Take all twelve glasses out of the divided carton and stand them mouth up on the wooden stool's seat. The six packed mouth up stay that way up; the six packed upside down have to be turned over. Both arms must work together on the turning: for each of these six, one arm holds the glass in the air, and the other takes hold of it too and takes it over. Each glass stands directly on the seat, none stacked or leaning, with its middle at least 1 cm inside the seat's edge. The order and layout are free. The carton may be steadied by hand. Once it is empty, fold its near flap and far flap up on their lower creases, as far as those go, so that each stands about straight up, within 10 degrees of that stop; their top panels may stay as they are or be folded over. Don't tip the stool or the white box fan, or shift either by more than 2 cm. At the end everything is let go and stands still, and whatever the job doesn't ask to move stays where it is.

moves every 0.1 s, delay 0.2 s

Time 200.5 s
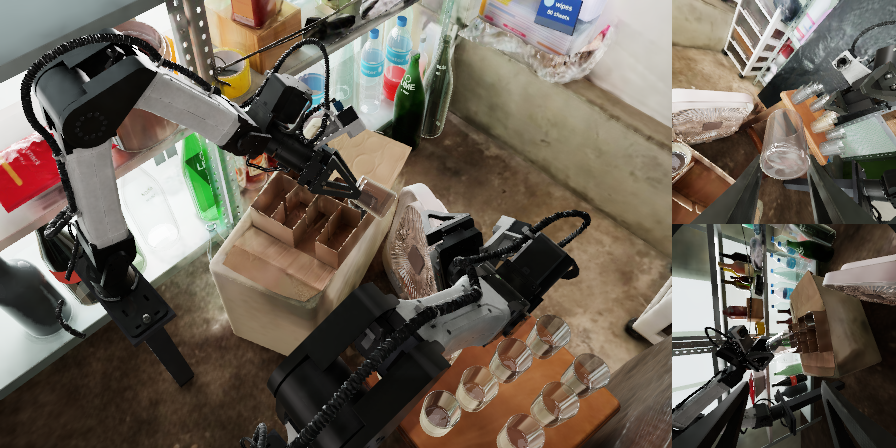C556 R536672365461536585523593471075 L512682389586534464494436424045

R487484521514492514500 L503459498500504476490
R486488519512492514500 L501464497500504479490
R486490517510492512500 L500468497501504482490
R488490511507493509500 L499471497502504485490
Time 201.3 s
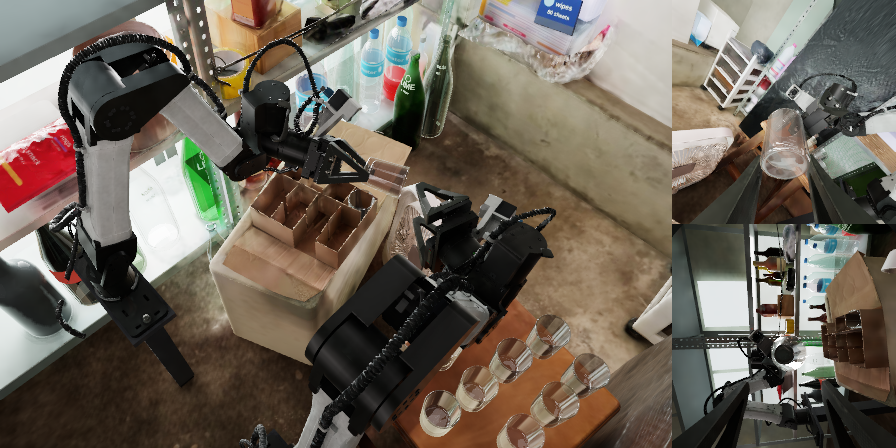C556 R533668376452509587504600492075 L516671389593506463476434429045

R487498507504493507500 L498485498503503494490
R489497504503494505500 L498487499503502495490
R490498502501495504500 L499491501503501496490
R491499501500496503500 L500493502502500497490
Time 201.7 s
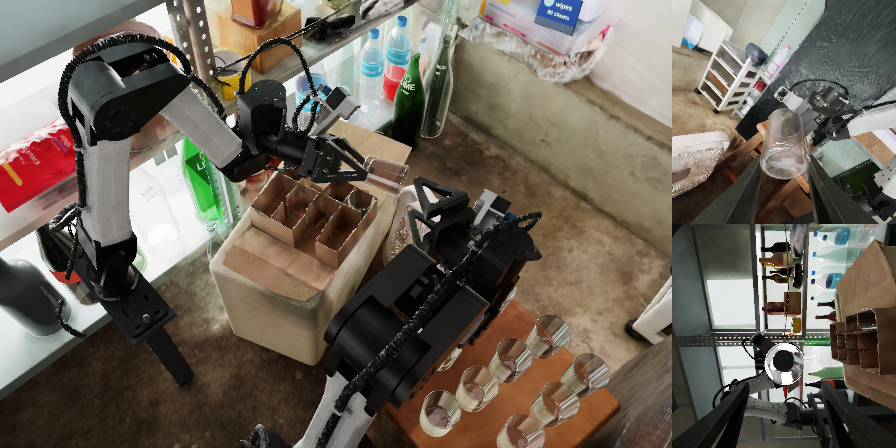C556 R532668379449502586498600497075 L515669388592503460472435429045

R491502501499496503500 L500495503
R491504501499496503500 L500497503
R491505501499496503500 L501498502
R492505500499496502500 L501499501
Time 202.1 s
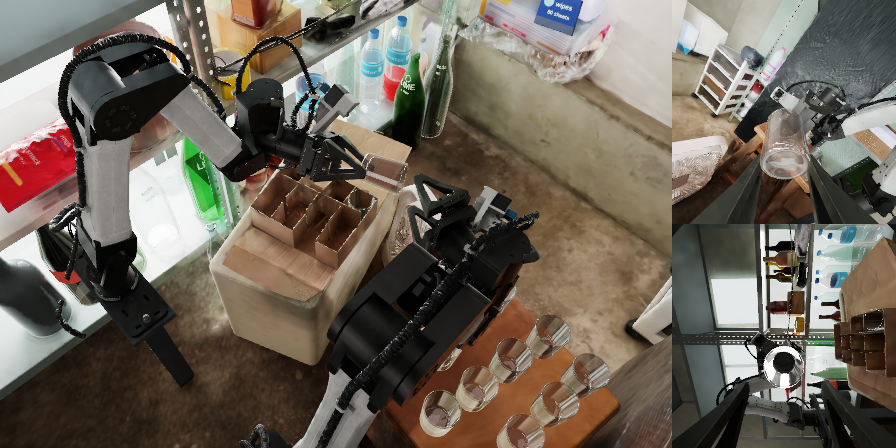C556 R532667379449500586498600499075 L515667388591501459469437428045

R495504500499498502500
R498502499
hold
hold
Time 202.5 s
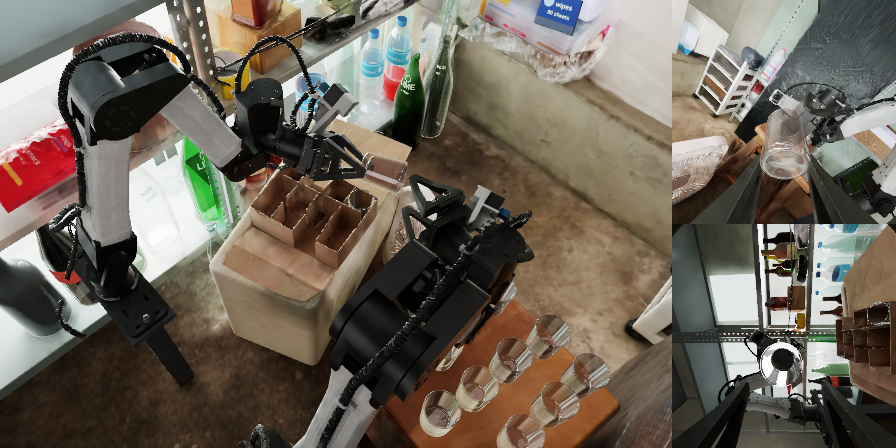C556 R529668379446499584496600498075 L515667388591501460469438428045

hold
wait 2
R495499509
R490498517
R486497525
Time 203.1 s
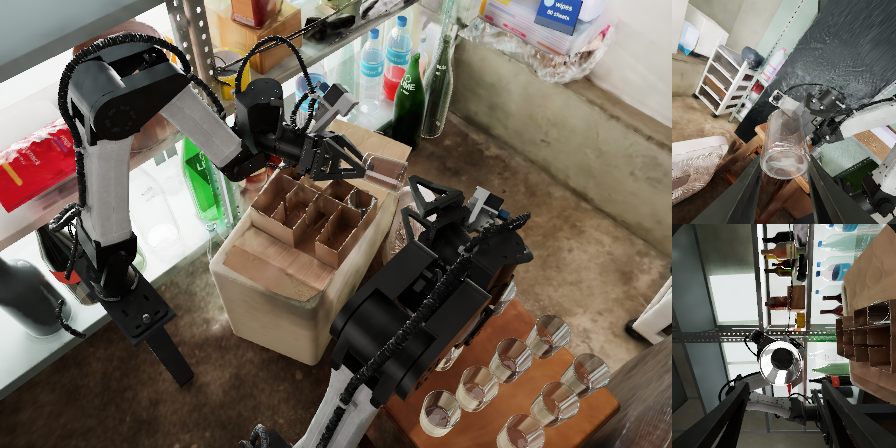C556 R529668379446499584495600498075 L515667388591501460469438428045

R488495529
R495493529500504499500
R501492526500505499500
R506495519499505500500
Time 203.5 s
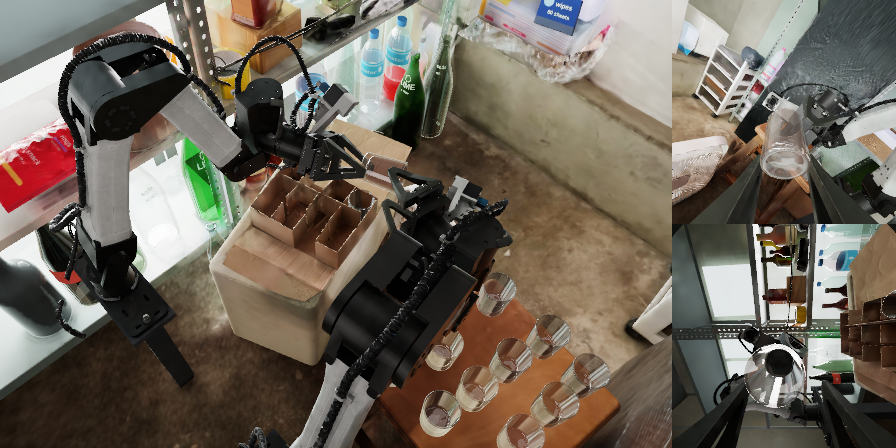C556 R521668384442499581495600498075 L515667388591501460469438428045

R508497513499505500500
R510499509499505500500
R509498508499504499500
R508497507500504499500
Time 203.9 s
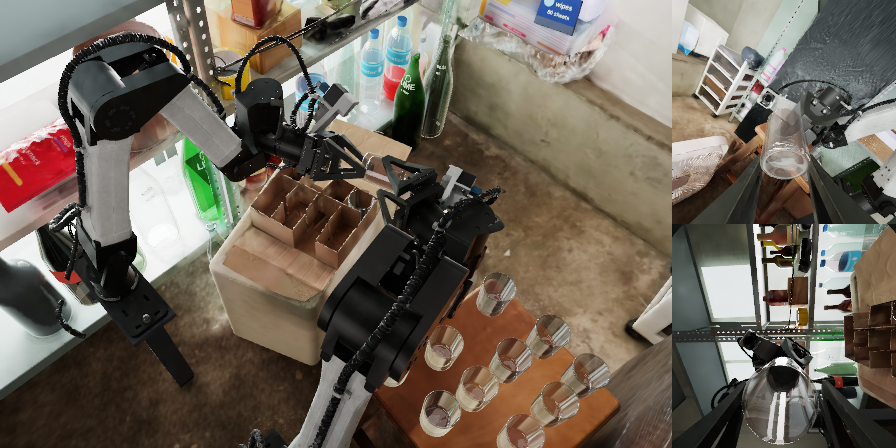C556 R520667388442499582495600498075 L515667388591501460469438428045

R508497507500504499500
R507496506501503498460
R505497504501502499460
R502499502501501499460
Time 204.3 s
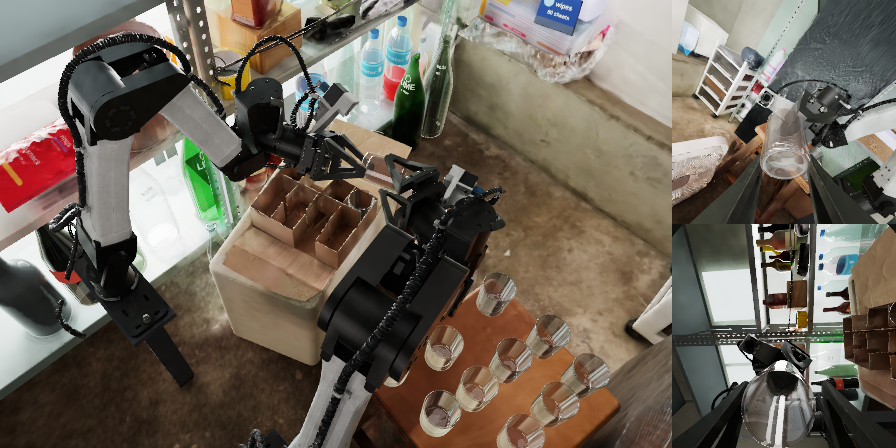C556 R521667389444500583495600497066 L515667388591501460469438428045

R501501500500501500460
R501501500500501500460
R501501500500501500460
hold
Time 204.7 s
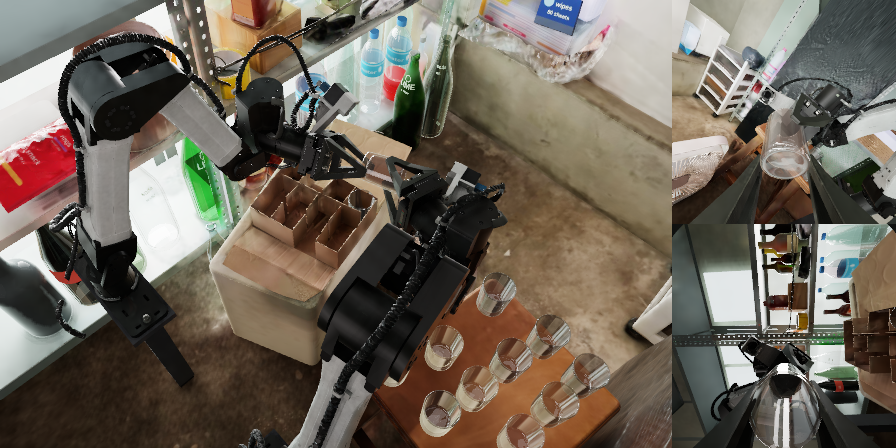C556 R522667390445500583496600497050 L515667388592501460470437428045

hold
L500499500501500500514
L500499500501500500512
L500499500501500500510
hold
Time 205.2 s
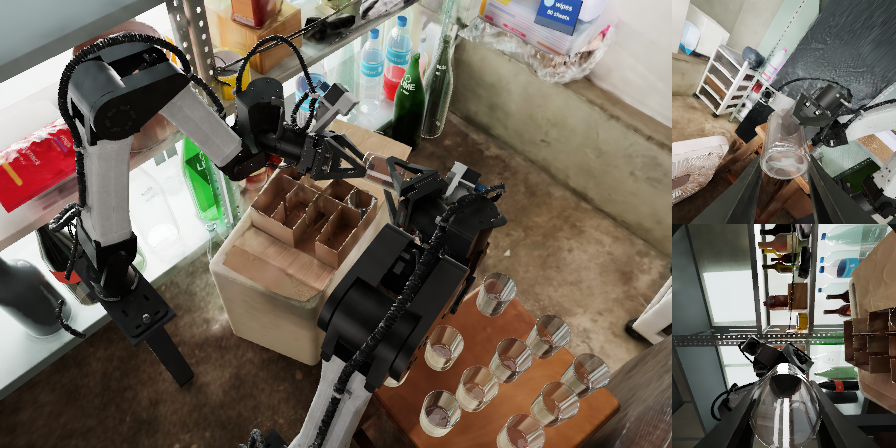C556 R522667390445500584496600497050 L515667388592501460469437428051

R497499498
R497499498
R510500489499498499490 L489500505
R522500481498499498490 L479500509500499502500
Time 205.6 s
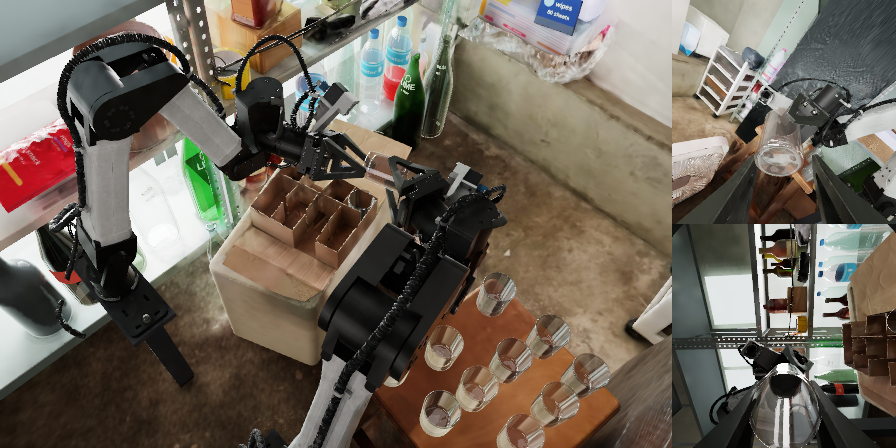C556 R523667390447500585496600497050 L515667388592501460469438428056

R521500482497499498490 L479500509
R520498472494502494490 L476504507499497507476
R511494465492502489490 L475511503498496513476
R504487465493500488490 L476515501496496515487
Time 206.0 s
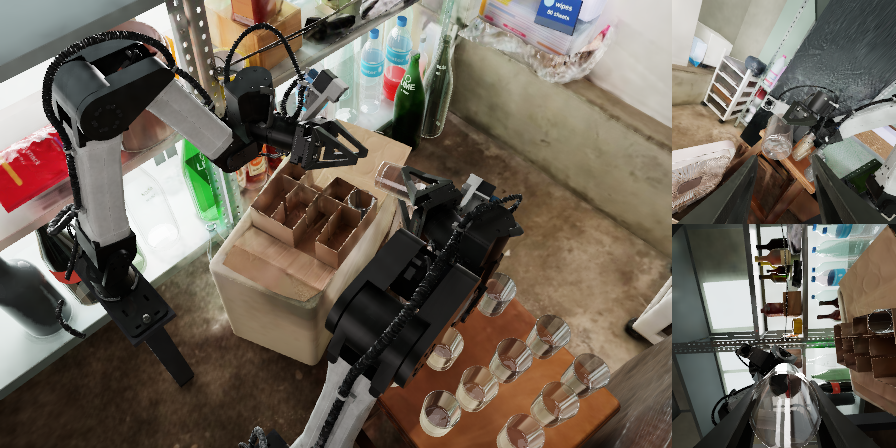C556 R529671387449504586495600493050 L511663392593500463470442424050

R503488459491501486490 L475517504496494517500
R503498454487503487490 L475523505495492521500
R501501461488503490490 L479527505493493520500
R503498460488504488490 L478524506494492520500
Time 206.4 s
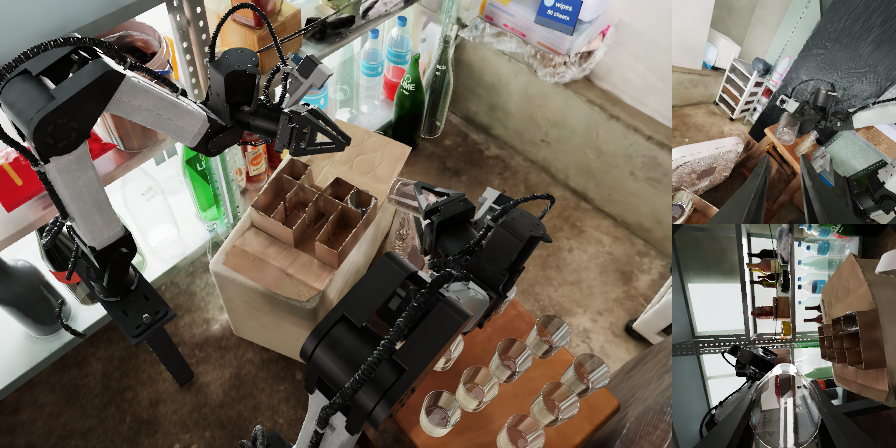C556 R533669377454517587507598484050 L505658394594507468477444420032

R503496458487504487490 L478521509495490521500
R503492464489503488490 L481518509496491518500
R505489461489503487490 L479513509497491518500
R505488460489503486490 L477514510497490519500
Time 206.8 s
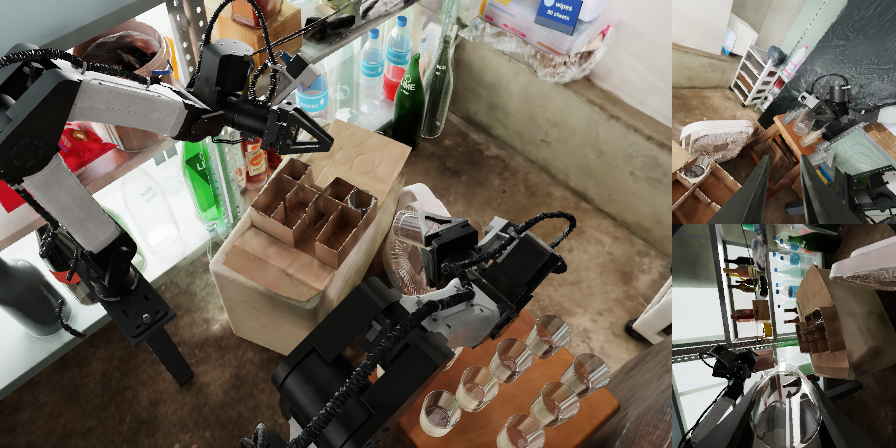C556 R535673365462535586515594468050 L499660396595521475492442419032

R503488465491503488490 L479515508496491517500
R504487462490504487490 L478513508497491518500
R505488460489504486490 L476513508497491519500
R504488465491504489490 L479513507497492517500
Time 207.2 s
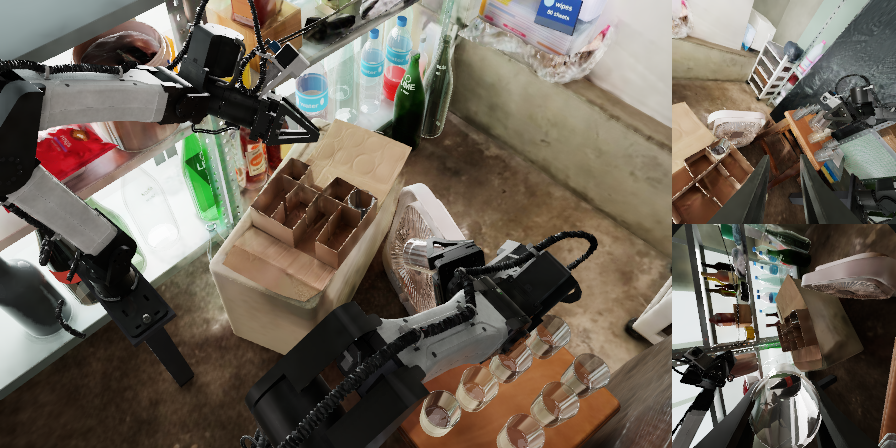C556 R538674354472551582524586455050 L494659399593533484506444417032

R505489462490504488490 L476511507497491517500
R504491460488505487490 L474512506497490518500
R503491465490504489490 L477511506496491516500
R503491462489505488490 L476509507497491516500
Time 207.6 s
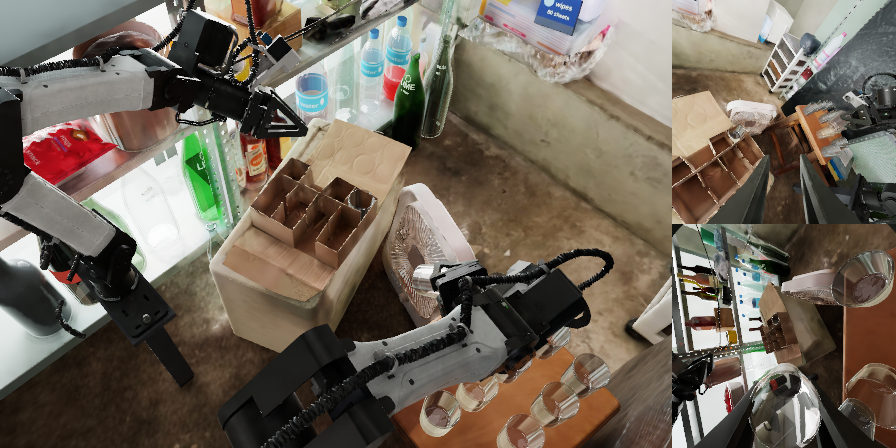C556 R541674343483563576532576443050 L489658402589545493520448417032

R503494459488505488490 L475509507497490517500
R501495464490505490490 L478510506497491516500
R501496461489505490490 L476508506498491516500
R500499458487505489490 L473508507498490517500
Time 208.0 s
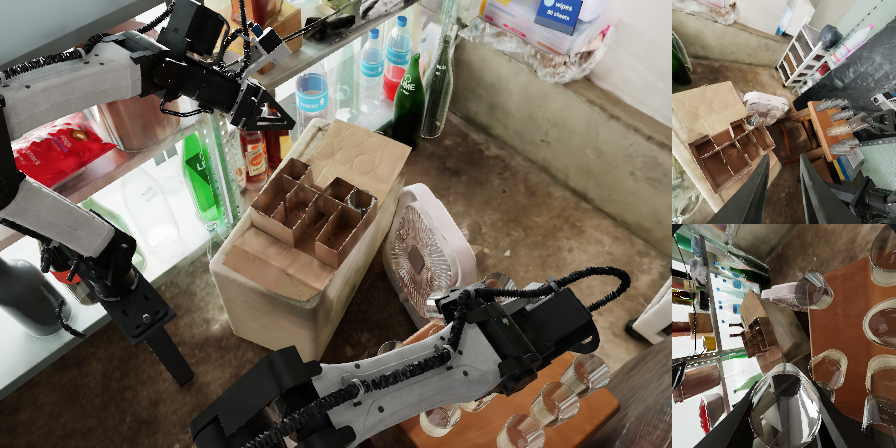C556 R545673332497573568537564433050 L483657405583555501533453418032

R499500463489505491490 L476508506497491515500
R500500461488505490490 L475507506497491516500
R501500458487506489490 L473507507497490517500
R501499464489505491490 L476508506497491515500
